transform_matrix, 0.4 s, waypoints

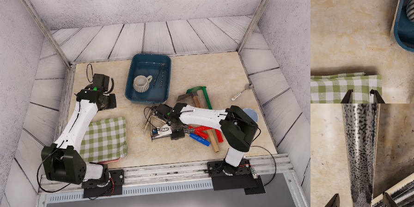R 186 -66 40, -1 -3 -100, 99 10 -1, 53. L 324 256 168, 40 2 -92, 6 -100 0, 30. Camera -127 45 960, 48 -2 -88, -8 -100 -2
right matrix: -0.102 0.995 -0.006 0.186 0.994 0.101 -0.031 -0.066 -0.031 -0.009 -0.999 0.040; gripper: 0.053
left matrix: 0.914 0.057 0.402 0.324 0.053 -0.998 0.022 0.256 0.402 0.002 -0.915 0.168; gripper: 0.030

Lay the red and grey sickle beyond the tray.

right gripper: 0.000
left matrix: 0.914 0.057 0.402 0.324 0.053 -0.998 0.022 0.256 0.403 0.002 -0.915 0.168
